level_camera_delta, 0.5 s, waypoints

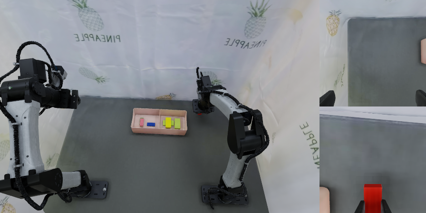R 225 868 510, -1 98 22, 100 0 5, 18. L -353 619 405, 3 89 46, 100 -1 -5, 93. Camera 926, 1 85 52, 100 -2 0

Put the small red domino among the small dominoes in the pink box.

R426450474503501500482 L500500500500500500501
